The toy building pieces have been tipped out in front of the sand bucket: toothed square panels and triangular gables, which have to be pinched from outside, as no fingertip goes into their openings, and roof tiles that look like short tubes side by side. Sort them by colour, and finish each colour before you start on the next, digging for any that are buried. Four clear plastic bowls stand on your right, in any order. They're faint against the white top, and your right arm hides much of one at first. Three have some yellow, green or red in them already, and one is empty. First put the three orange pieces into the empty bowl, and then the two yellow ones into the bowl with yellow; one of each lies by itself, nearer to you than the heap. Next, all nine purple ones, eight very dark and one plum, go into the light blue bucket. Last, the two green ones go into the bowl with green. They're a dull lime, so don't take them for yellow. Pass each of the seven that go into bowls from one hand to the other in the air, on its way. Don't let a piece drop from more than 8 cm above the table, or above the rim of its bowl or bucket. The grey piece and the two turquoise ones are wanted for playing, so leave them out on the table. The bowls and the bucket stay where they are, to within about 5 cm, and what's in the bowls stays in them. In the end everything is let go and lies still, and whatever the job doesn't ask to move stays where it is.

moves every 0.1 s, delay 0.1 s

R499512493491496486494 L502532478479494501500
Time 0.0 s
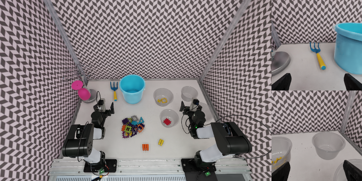C552 R599689375509513599600501490093 L445687375509512599600499491093

R498524485481492472494 L504565455458488502500
R498524475476488459488 L516563430450485505491
R500519468475485451490 L522556416448483507491
R501514466476483449487 L529541414452485506489
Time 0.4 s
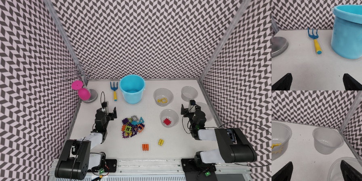C552 R599691371507523597597476499081 L452695365505536593600498495087

R501514465476482449492 L533525415456485505493
R501515465476481450491 L541512418458486504492
R500514465476480450494 L543507419459487503495
R501510467478478451495 L541510420458487505500
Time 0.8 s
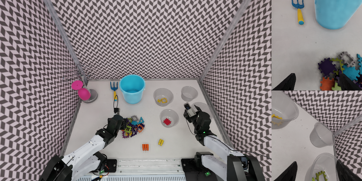C552 R599690362507535593573435519067 L474698344508567573600495494076

R501505468480477452500 L536514422458486506500
R502500470482477454500 L536515424458487507500
R501498470483477456500 L542511424458489506500
R501489479489483467500 L547509426459492505500
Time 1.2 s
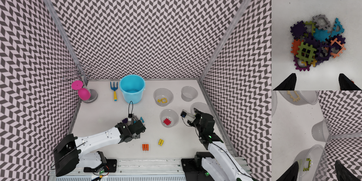C552 R600689353507546589532415541064 L495701322505591541600496498075

R500483487495488476500 L550508427460494505500
R500487493498493486500 L542506443469496505500
R500492496499496492500 L536505458478499505500
R501495498499498496500 L516502475487499505500
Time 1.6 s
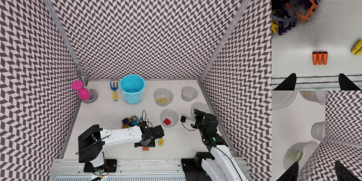C552 R600685349507549587506413548064 L515704304505600508600495499075

R501494499 L502499486492498505500
R501492500 L492498492495498506500
R500491501 L490497495497498506500
R500491501 L491498497498498505500
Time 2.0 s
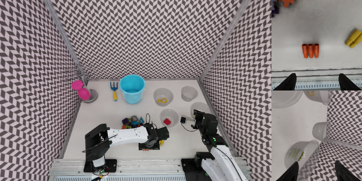C552 R600686349507550586503413550064 L520705300505600501600495500075

R500494501 L491498497498499505500
R500497500 L492499498498499505500
L494499498499499504500
L496500499
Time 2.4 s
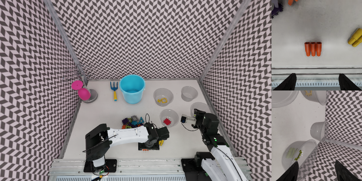C552 R600684349508549587503413549064 L518704299502600500600498501075

L497500499
L500500500
hold
hold
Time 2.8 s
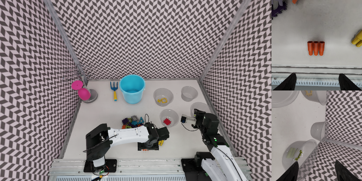C552 R600684349507549587503413549064 L517704299499600499600501502075

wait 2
L506511508501502496500
L512523515503503493500
L508537517502503494500
L501547517502502497500
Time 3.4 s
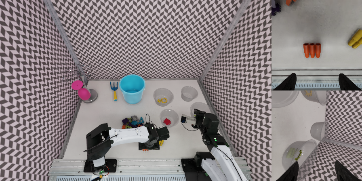C552 R600684349507549587503413549064 L519707300503600500600497501075

L497543512501502499500
L497535506500502499500
L497525503500502500500
L494520501500501501500
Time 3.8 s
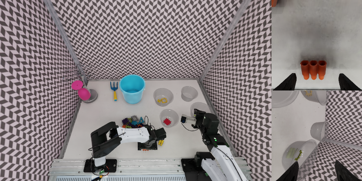C552 R600684349507549587503413549064 L518719303501600499600499501075

L494514501
L494510501
L495506502
L495506502
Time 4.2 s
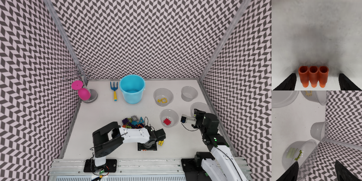C552 R600684349507549587503413549064 L517722303501600499600499501075

L495506502
L495506502
L495506502
L495506502
L495506502500501500460
L495506502500501500460
L495506502500501500466
L496506501500501500481
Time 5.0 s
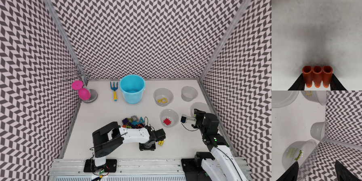C552 R600684349507549587503413549064 L517722303501600499600499501043

L496506501500501500481
L496506501500501500481
L496506502
L496506501
L496506501
L496506502
L496506501
L496506502
L496506501
L496506501
R482508488497490500500 L490497498498501503490
R464516475494479501500 L484487494496501505490
R445520461494468500500 L489471499491495502490
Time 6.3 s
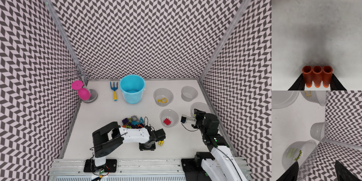C552 R599683348505548588502412548064 L517722303500600499600500501043

R432528452493460499500 L496456505487490499490
R429529452494459498500 L514451530480474490490
R431523457497462498500 L525454549474462485490
R430511470502468501500 L524468561469455487490
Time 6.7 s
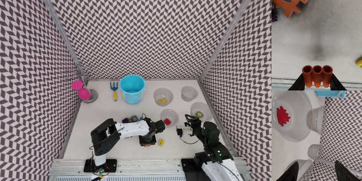C552 R579681336470543585486410540064 L519711310506599488599496517043

R429499481508474505500 L521484561465454491490
R425499500508486509500 L516496550470464494490
R422500517507496512500 L513499545478473495490
R428516524503501507500 L508496523487484496490
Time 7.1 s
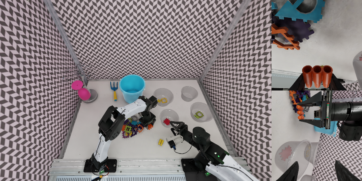C552 R552683327439539569475408530064 L525708336526592471580496559043

R436522524502501504500 L505494506492492497490
R456515523504502505500 L502494492493497499490
R467507522504501505500 L502494491495499499490
R474499523505501506500 L502494493496499499490
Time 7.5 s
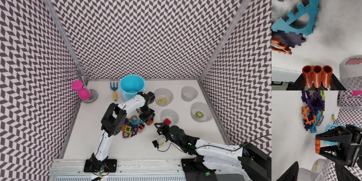C552 R534699332441550564466413536064 L526708341531590469574498567043

R478503522504501505500 L503495494497499499490
R486511517502501501500 L502496495
R492516513500501499500 L502496497
R495509507 L501497499
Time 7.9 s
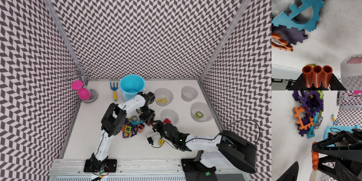C552 R528703338442549565467413536064 L526707340532589466573500568043

R496503504 L501497500
R498500501
hold
R500502500
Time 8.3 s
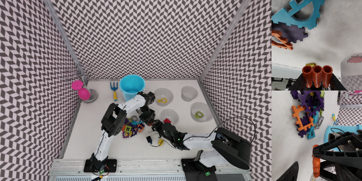C552 R527704339442548565468412536064 L526707339532588466573500568043

R500503500
R500504500
R501504499
R501503499
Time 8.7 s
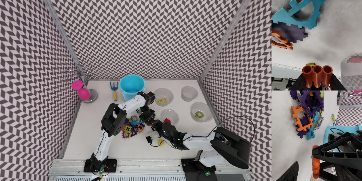C552 R526704339441548565468412535064 L526707339532588466573500568043

hold
R501502499
R502502499
R502502499
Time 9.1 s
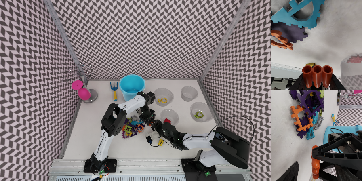C552 R526704339441547566468412535064 L527707339532588466573500568043

R502502499
R502502499
R502502499
R502502499
R501502499
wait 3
R500501499499500499460
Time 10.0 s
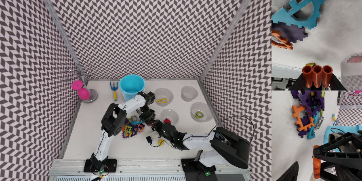C552 R526704339442548566468412535064 L527707339532588466573500568043

R500501499499500499460
R500500500500500499460
R500499500500500500475
R500500500500500500486
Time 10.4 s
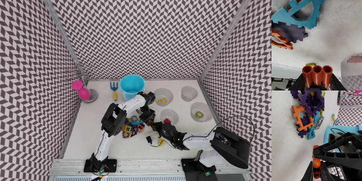C552 R527704339442548566468412535014 L527707339532588466573500568043

R500501500500500499487
R500501499500500499487
R501501500500500499487
L499499501500500500516
L499499501500500500516
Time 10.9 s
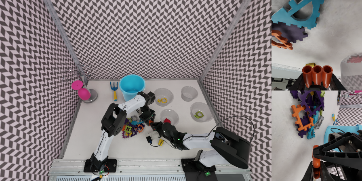C552 R527704339442548566468412535013 L527707339532588466573500568044

L489488502501506501514
R499498501 L479479503501512502500
R513506488495500495490 L470480505510530502505
R528515474490501489490 L462486507518546501505
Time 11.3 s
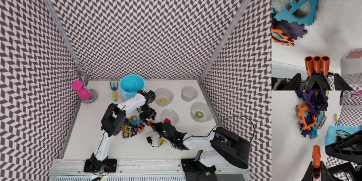C552 R527706339443550565465414536013 L526702340531589466578497563059

R536495469486501488490 L459498502522555502507
R538477468482501489490 L462504500522558503505
R537459490481505494490 L462508497519559505500
R537451511480508499490 L461511496517560507500
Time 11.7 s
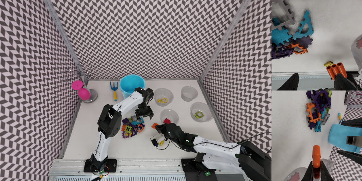C552 R536697333446557561461418542013 L516698342518595475597487520066

R548473531479514498490 L463512494514560509500
R552493538477515497490 L465511493512558510500
R555507539476516495490 L473510493509545508500
R555509541475516495490 L479509492506533506500
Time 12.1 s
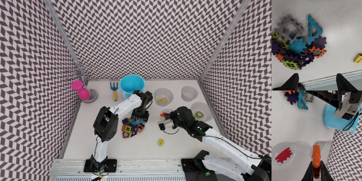C552 R552684347459566563473425561013 L506699339501599484594493467067

R555505541476517496490 L487509496503520504500
R556503542477518496490 L492508499502512503500
R556503540476518496490 L496509502501507502500
R557505537475518496490 L496509501501505502500
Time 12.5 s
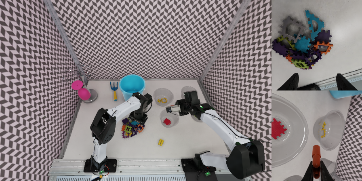C552 R572684365477581555486442580013 L503699337496599488586497449067

R557506534473519496490 L497509500500504502500
R558508530471520495490 L497508500500503502500
R558508530471520495490 L498507500
R558508529471521495490 L499505500
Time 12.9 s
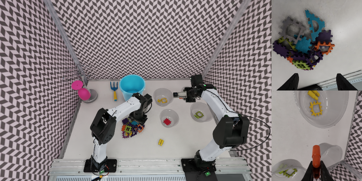C552 R592682383492591540502460592013 L502700337495599488584498446067

R554515536478520496490 L499504500
R550522543484518497490 L500503500
R535538538492513498490 L500502499
R522549534498509499490 L500502499
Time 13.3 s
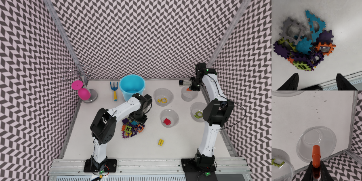C552 R609683403503595530518470593013 L502700337495599489584498446067

R509558514497505500490 L500502499
R504558512 L500502499
R501556503497502501490 L500502499
R499550495495502501490 L500502499
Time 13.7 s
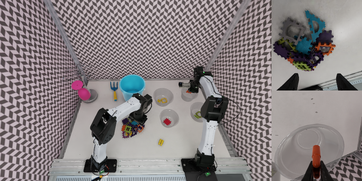C552 R613699407504597526523474594013 L502700337495599489584498445067

R500531498497502501490 L499502499
R499519500 L499502499
R500511502
R500511500
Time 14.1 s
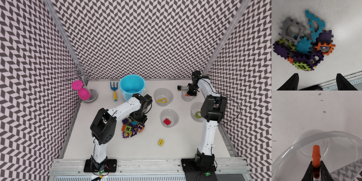C552 R613707406504597524523476594013 L502700337494599489584498445067

R500511498497501501519
R499510497497501501519
R497500487493501501516
R496488477489501502500
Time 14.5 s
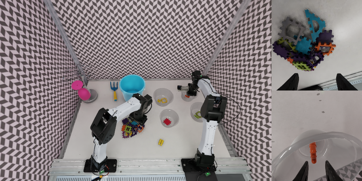C552 R613707406504597524523476594031 L502701337494599488584499445067

R497467475489501502500
R497451476491501501500
R498451489497501501500
R499458498501501500500
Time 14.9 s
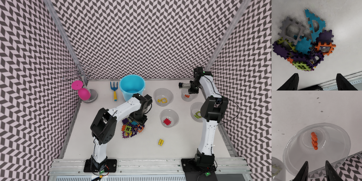C552 R613694404504597523524477594031 L502701337494599488584499445067

R500482497
R499500493495500501500
R499511489493500501500
R499510492494500501500
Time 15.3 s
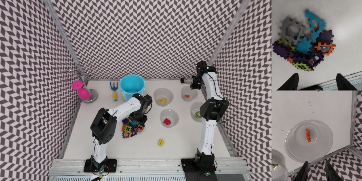C552 R613685406504596526524473593031 L502701337494599488584499445067

R499506495496500501500
R499505495496500501500
R499504496
R499502497
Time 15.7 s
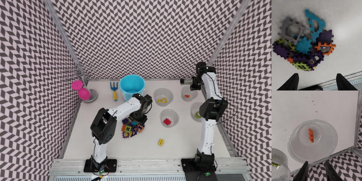C552 R613687405504597523524477594031 L502701337494599488584499445067

hold
hold
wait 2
R499486510519498497510 L498502502503511504500
R498472518538496494510 L495503504506523507500
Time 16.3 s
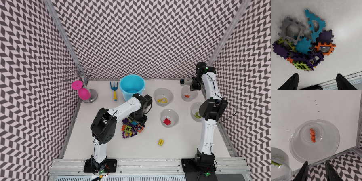C552 R613688404504598521524478595033 L502701337494599488584499445067

R492461488548494492520 L495505504508536511500
R489437475559493490515 L496506503510544513500
R485436457559492489516 L498507504510547514500
R482446447554492489508 L499507504511547514500
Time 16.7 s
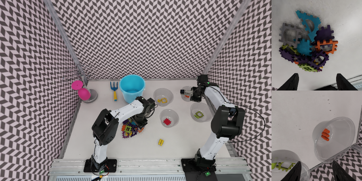C552 R610691385506590543520456588057 L501703336482598497562509422067

R482465441547493489505 L501505506511547513500
R483479434541494490500 L502504507512547513500
R485485442535495491500 L501505506511545513500
R487487452530496493500 L501505506510544512500
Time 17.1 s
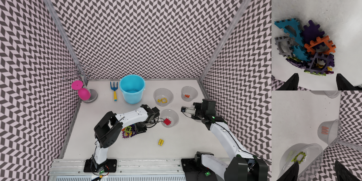C552 R603688357507567574510426566063 L499709333469594513519519404067

R493484478521498495500 L498505502507534510500
R499486494513500496500 L497506500505525509500
R503487505508501497500 L500500503505515504500
R503491506506501497500 L502495505505509501500
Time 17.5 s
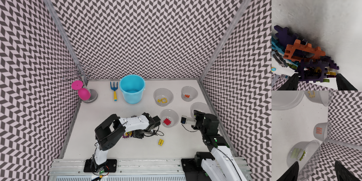C552 R600686347506552585505415552063 L497714330463590525485520403067

R502489506507501498500 L504492507505505499500
R502489506507501498500 L504491507504503498500
R502490505506501498500 L504495508504503497500
R501493503504500499500 L505499510504503496500
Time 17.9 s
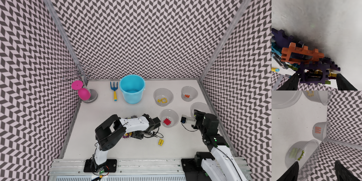C552 R600685348507550586505413550063 L497715331463589527480521404067

R501495502 L501502509503502497500
R500498500 L497503508503501499500
L497501507
L498498506
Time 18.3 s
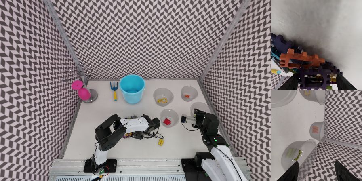C552 R601683349508548587504412548063 L497717331464589529478522405067

L500497506
L500496505
L500496505
L499496505
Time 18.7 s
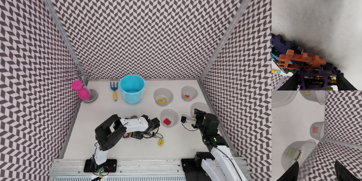C552 R601684349508548587504412548063 L497717332464589530478523405067

L499496504
L500497503
L501497502
L501497501
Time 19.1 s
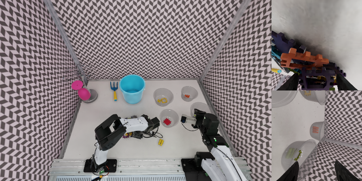C552 R601684349508548587504412548063 L496717333464588530478524405067

L501498500
hold
hold
hold
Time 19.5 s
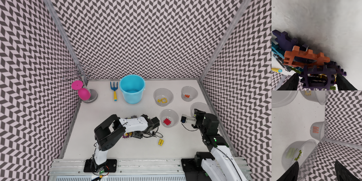C552 R601684349508548587504412548063 L496716333465588531478524405067

hold
L500500500499500500465
L500500500499500500465
L500500500499500500480
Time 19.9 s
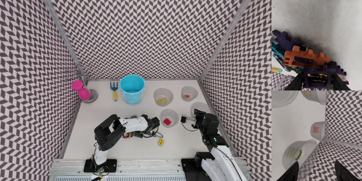C552 R601684349508549587504413548063 L496716333465588531478524406050

L500500500500500500485
L500500500500500500485
L500500500500500499485
hold
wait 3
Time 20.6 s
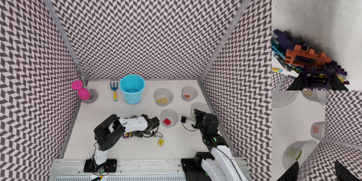C552 R601684349508549587504413548063 L496716333465588531478525406048

hold
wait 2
L500493493497498500490
L499485488496496501490
L510479476492488491490
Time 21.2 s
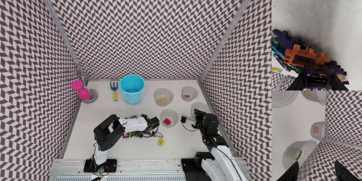C552 R601684349508549587504413548063 L496716333465589530479524405048

L523474468491481480490
L534480460487473469490
L540488455484469463490
L536501456482470464490
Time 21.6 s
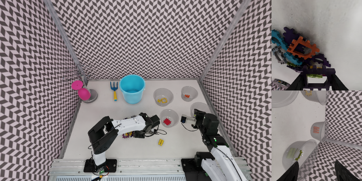C552 R601684349508549587504413548063 L501709326480596519499519402048

L531512457482472468490
L521524471487481479490
L515530485494490488490
L508528492497495495490
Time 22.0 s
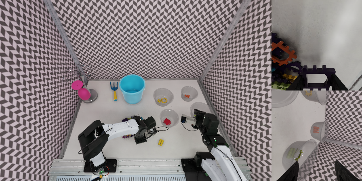C552 R601684349508549587504413548063 L505713315502600503525503403048

L502526494498498500490
L503519495
L504514496
L505509497
